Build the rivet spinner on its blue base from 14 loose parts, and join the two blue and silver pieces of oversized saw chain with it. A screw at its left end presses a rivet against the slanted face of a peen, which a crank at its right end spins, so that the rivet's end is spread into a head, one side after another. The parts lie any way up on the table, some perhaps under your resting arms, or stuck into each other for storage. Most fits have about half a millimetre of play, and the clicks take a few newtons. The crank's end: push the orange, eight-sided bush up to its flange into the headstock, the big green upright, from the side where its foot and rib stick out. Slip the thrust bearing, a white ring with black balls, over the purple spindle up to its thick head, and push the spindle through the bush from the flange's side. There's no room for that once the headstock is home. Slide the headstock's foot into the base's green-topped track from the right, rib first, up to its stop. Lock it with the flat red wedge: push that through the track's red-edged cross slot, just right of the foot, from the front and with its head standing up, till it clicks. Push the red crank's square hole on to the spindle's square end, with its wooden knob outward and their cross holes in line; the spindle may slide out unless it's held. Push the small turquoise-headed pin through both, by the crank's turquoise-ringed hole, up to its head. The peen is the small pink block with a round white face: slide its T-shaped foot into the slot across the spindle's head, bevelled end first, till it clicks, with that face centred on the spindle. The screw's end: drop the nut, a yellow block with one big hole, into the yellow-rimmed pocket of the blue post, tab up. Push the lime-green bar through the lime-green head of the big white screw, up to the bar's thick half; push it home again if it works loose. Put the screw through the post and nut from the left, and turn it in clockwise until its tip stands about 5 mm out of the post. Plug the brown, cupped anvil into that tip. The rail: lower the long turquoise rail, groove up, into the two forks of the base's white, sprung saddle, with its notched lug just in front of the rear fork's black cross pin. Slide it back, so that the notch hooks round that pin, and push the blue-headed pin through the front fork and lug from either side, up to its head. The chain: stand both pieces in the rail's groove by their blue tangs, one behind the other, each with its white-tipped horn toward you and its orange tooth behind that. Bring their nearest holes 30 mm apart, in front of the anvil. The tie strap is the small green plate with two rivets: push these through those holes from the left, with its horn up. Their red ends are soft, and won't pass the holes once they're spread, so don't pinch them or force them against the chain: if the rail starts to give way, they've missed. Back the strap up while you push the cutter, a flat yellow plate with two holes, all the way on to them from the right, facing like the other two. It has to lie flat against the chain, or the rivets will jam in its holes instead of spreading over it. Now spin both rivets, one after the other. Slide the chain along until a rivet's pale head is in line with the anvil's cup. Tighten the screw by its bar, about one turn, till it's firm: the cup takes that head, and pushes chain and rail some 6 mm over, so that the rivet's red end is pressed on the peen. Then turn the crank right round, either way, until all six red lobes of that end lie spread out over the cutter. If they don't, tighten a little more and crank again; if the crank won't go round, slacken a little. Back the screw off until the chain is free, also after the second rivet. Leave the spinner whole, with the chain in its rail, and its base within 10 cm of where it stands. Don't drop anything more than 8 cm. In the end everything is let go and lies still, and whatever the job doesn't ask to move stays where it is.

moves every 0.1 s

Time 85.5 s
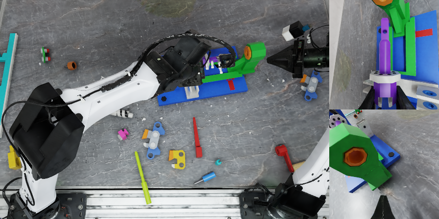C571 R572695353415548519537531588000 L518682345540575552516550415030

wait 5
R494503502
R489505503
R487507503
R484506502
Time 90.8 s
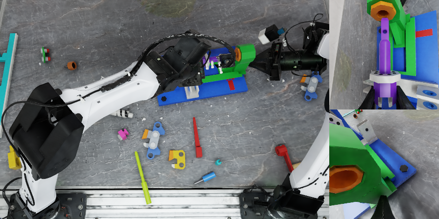C571 R557698352415549519537530588000 L518682345540575552516550415030

hold
L501499503
L501499506
L502499506501501500490
L502499506
L502499506
L502499506
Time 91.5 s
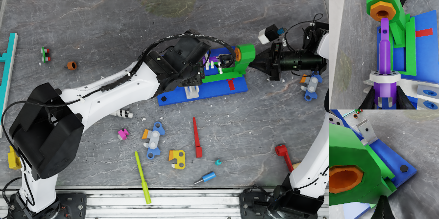C571 R557698352415549519537530588000 L518682346540575552515551415030

L502499506
L501500505
L501503503
L501506501
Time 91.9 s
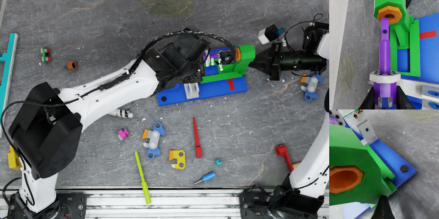C571 R557698352415549519537530588000 L518680347541574553516552416030

L501506500
L501507499
L500508499
L500506499
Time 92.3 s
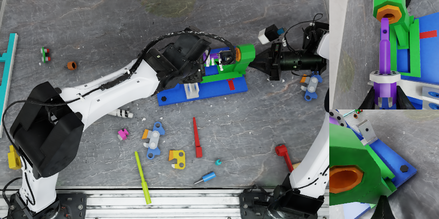C571 R557698352415549519537530588000 L519681347541574553515552416030

L500504499
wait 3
L502501497
L503502495
L503502496
L501502497
L501502498
L501502498
L501502498
L501502498
L500502498
L501502498
L500502498
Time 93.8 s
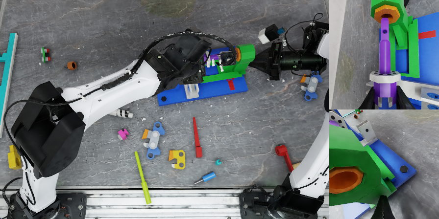C571 R557698353415548519537530588000 L519681347541574553515551416030

L500502498
L499502499
L499502500
L499501500
hold
L500501501
L501500501
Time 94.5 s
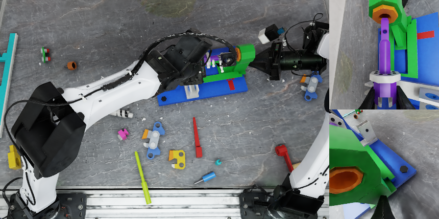C571 R557698353415548519537530588000 L519682346541575552515551415030

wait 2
L501498501
L501497501
L501497501
L501497501
L501497501
L501497501
L501497501
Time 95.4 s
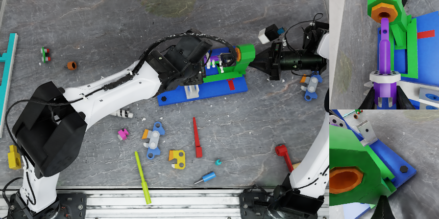C571 R557698353415548519537530588000 L519682347541575552515551415030

L501498501
hold
hold
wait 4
L502500500
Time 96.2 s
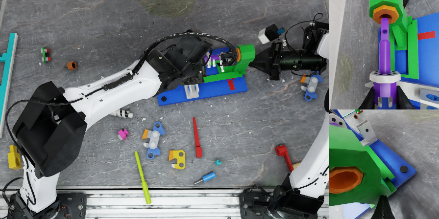C571 R557698353415548519537530588000 L520682347541575553516551415030

L505500500
L504500500
L502500499
hold
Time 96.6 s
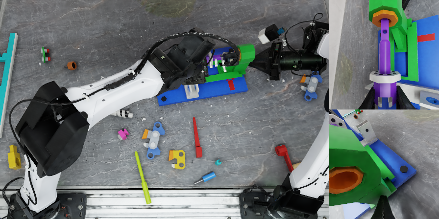C571 R557698353415548519537530588000 L521682347541575552515551415030

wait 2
L503500500500500500504
L506500501
L507500501
L508501501
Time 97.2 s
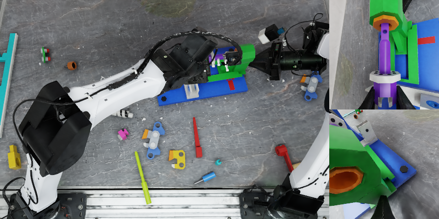C571 R557698353415548519537530588000 L523682347541574553515551415030

L507501501
L507501501
L507501500
L507501500
